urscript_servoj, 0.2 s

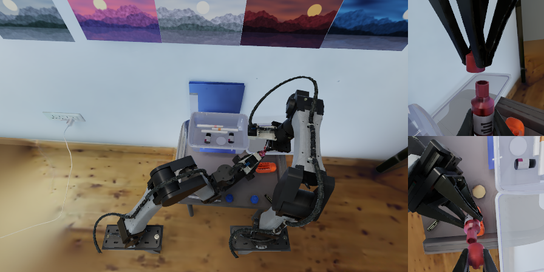R joints -15 92 87 -85 -15 -97, 278 -258 199, 6 25 -97, 99 -14 3, 16. L joints -62 128 52 80 -9 13, 274 -237 135, 60 -80 7, -77 -60 -21, 21. Camera -116 -32 913, 52 1 -85, 1 -100 0
servoj([-0.2596, 1.6043, 1.5168, -1.4910, -0.2655, -1.6952]) # right
rq_move(212) # right
servoj([-1.0883, 2.2371, 0.9141, 1.3892, -0.1631, 0.2245]) # left
rq_move(198) # left

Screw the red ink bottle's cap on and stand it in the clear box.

servoj([-0.2581, 1.6065, 1.5226, -1.5047, -0.2651, -1.6921]) # right
rq_move(223) # right
servoj([-1.0873, 2.2358, 0.9114, 1.3905, -0.1658, 0.2229]) # left
rq_move(226) # left
